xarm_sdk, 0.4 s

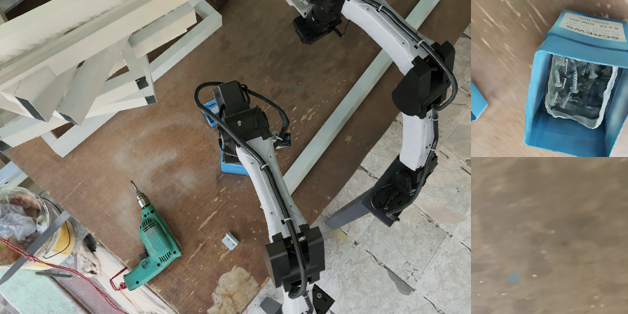R 420 -313 175, 18 -4 -98, -27 -96 -1, 18. L 378 10 155, 16 -9 -98, -66 73 -17, 53. Camera 182 244 1135, 17 -21 -96, -76 -65 0
right.set_servo_cartesian([420.4, -312.7, 174.7, -179.3, -10.5, -15.7])
right.set_gripper_position(170)
left.set_servo_cartesian([378.2, 10.3, 155.1, -170.2, 3.4, -137.6])
left.set_gripper_position(487)

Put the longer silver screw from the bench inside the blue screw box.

right.set_servo_cartesian([420.4, -312.7, 174.7, -179.3, -10.4, -15.7])
right.set_gripper_position(176)
left.set_servo_cartesian([366.9, 16.9, 185.7, -166.7, 4.4, -137.3])
left.set_gripper_position(553)
